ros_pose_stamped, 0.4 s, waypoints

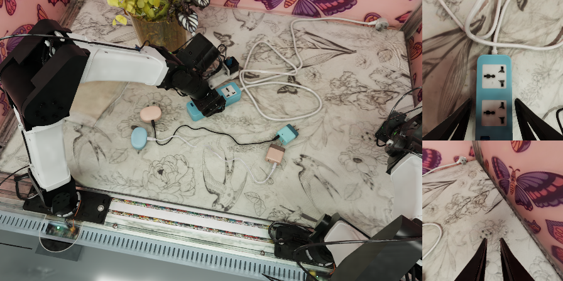R 282 -450 121, 67 -35 -65, -46 -89 0, 24. L 346 1 25, 31 -38 -87, -77 -64 1, 73. Camera -102 -69 700, 43 7 -90, 17 -98 0
right_pose: {position: {x: 0.2817, y: -0.4505, z: 0.1212}, orientation: {x: 0.883, y: -0.217, z: 0.405, w: 0.100}}
right_gripper: {position: 0.0238}
left_pose: {position: {x: 0.3460, y: 0.0007, z: 0.0255}, orientation: {x: 0.876, y: -0.409, z: 0.230, w: 0.111}}
left_gripper: {position: 0.0732}

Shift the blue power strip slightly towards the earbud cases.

right_pose: {position: {x: 0.2817, y: -0.4505, z: 0.1210}, orientation: {x: 0.883, y: -0.217, z: 0.405, w: 0.100}}
right_gripper: {position: 0.0249}
left_pose: {position: {x: 0.3442, y: 0.0019, z: 0.0183}, orientation: {x: 0.875, y: -0.409, z: 0.235, w: 0.112}}
left_gripper: {position: 0.0604}
